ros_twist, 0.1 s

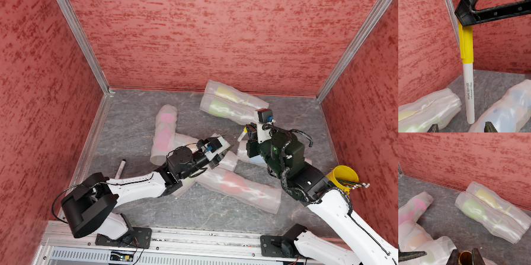R 298 -120 345, 88 37 -30, 39 -92 1, 13. L 288 -54 258, 61 -79 2, -76 -59 -27, 41. Camera -108 20 941, 53 3 -85, 6 -100 0

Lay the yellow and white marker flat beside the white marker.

right_twist: {linear: {x: 0.000, y: 0.000, z: 0.000}, angular: {x: -0.03, y: 0.00, z: -0.03}}
right_gripper: {position: 0.000}
left_twist: {linear: {x: 0.004, y: -0.001, z: 0.000}, angular: {x: 0.00, y: 0.00, z: 0.00}}
left_gripper: {position: 0.041}
